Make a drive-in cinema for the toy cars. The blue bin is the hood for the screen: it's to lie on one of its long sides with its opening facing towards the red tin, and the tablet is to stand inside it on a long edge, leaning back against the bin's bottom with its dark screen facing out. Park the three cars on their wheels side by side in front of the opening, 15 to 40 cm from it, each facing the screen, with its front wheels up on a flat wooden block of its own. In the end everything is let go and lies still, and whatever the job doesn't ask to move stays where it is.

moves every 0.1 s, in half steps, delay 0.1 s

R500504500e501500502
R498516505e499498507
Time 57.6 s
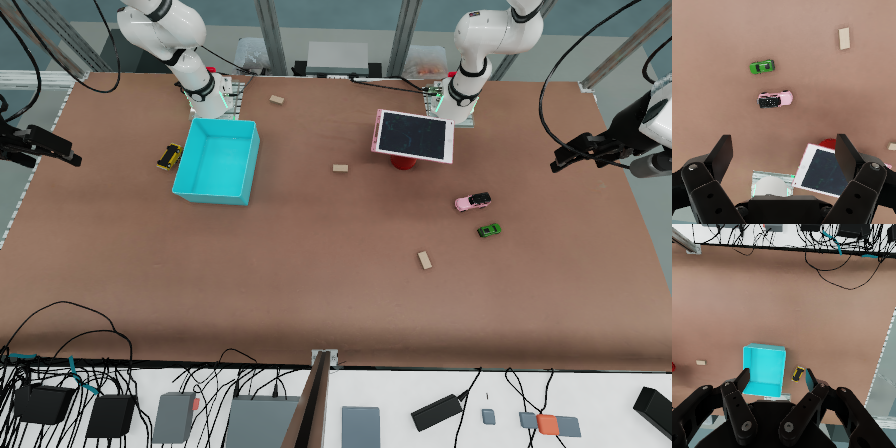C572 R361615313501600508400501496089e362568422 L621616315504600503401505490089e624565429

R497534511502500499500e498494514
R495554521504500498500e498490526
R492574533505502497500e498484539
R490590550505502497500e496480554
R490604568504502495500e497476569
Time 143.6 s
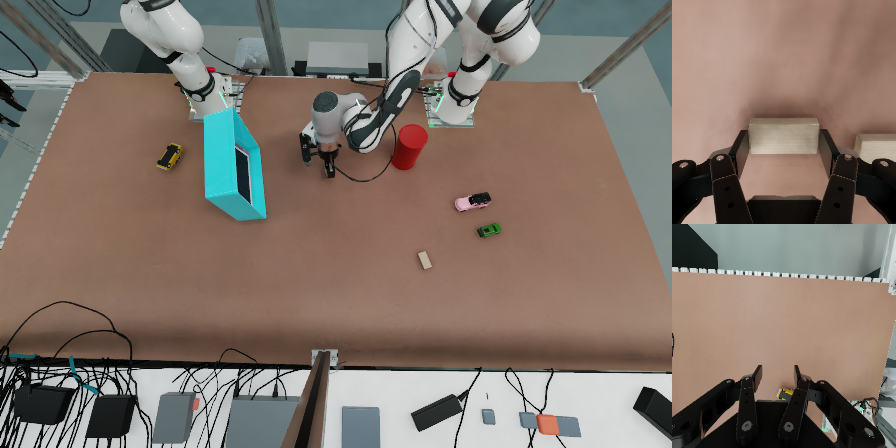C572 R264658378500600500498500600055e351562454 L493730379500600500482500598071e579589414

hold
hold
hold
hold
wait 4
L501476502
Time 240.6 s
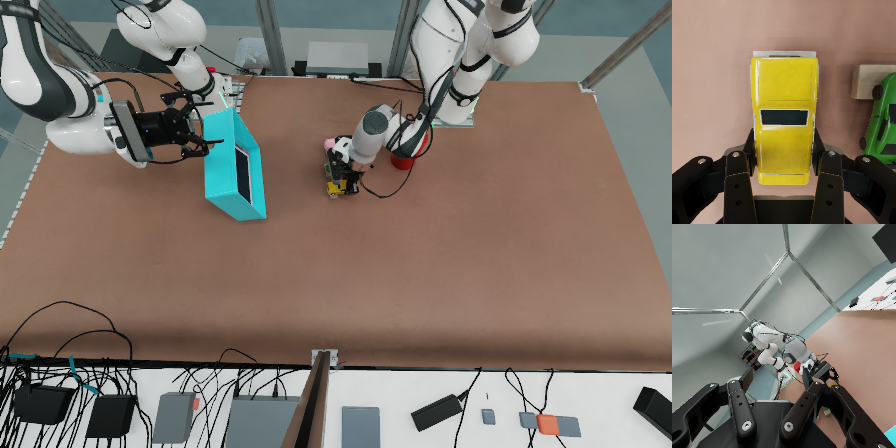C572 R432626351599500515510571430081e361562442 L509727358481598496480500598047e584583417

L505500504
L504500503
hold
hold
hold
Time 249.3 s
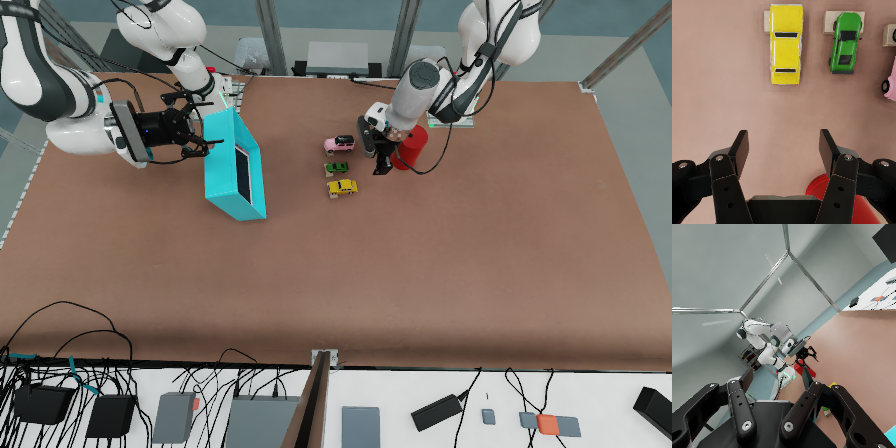C572 R432626351599500515510571430081e361562441 L532695363482598496480500598065e610564438

done
